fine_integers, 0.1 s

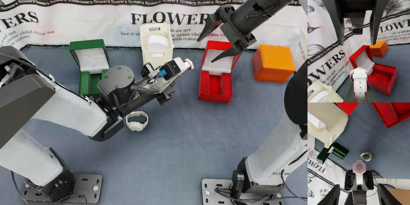R 299 -130 219, -3 57 -82, -72 -58 -37, 60. L 273 -67 169, 61 -79 -1, -73 -56 -39, 12. Camera -84 -15 607, 50 3 -86, 4 -100 -1
29864,-12980,21913,-23695,10010,3582,5956,27252,-6695,16863,15990,-12273,19216,1208

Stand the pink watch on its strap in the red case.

29866,-12964,21921,-23693,9989,3573,5957,27403,-6985,16923,15992,-12178,19221,868
